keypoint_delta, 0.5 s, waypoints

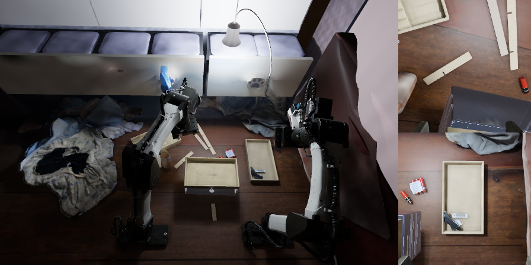R 339 632 406, 0 89 46, 100 0 0, 94. L -39 748 497, 8 99 13, 96 -11 25, 62. Camera 943, 2 83 56, 100 -2 0

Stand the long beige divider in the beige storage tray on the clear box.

L637605520444510499496492487
